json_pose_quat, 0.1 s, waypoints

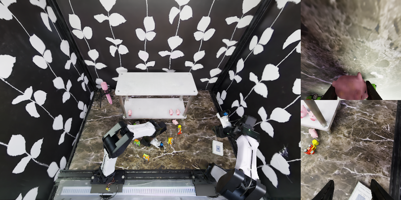R 251 -372 180, 62 18 -77, 27 -96 -1, 58. L 221 88 20, 10 28 -95, -94 35 1, 41. Camera -110 60 906, 63 -1 -78, 0 -100 1
{"right": {"position": [0.251, -0.372, 0.180], "rotation": [0.051, -0.932, -0.125, -0.337], "gripper": 0.058}, "left": {"position": [0.221, 0.088, 0.020], "rotation": [0.122, -0.561, 0.814, 0.088], "gripper": 0.041}}

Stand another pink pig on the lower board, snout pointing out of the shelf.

{"right": {"position": [0.252, -0.372, 0.180], "rotation": [0.049, -0.932, -0.126, -0.336], "gripper": 0.059}, "left": {"position": [0.221, 0.086, 0.024], "rotation": [0.120, -0.565, 0.812, 0.085], "gripper": 0.039}}
